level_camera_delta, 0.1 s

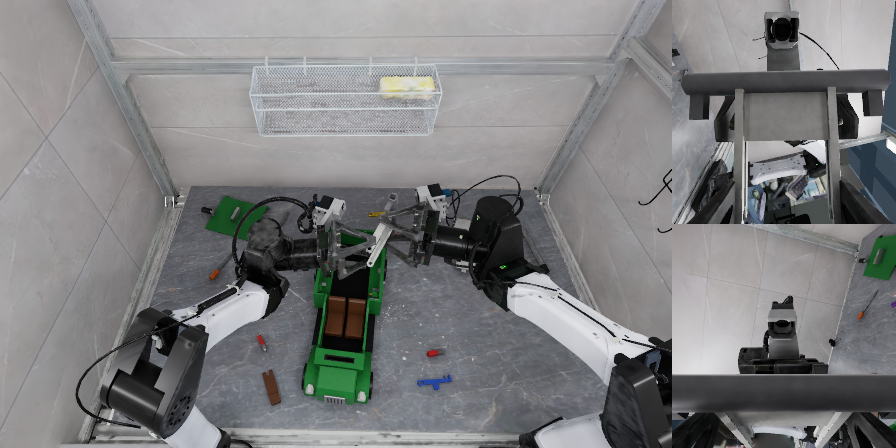R 90 569 447, -96 5 27, 10 98 18, 89. L 57 579 412, 99 -10 1, -10 -98 -20, 70. Camera 899, 0 78 63, 100 0 0

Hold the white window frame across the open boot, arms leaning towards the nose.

R500500500500500501499 L500500500500500500460
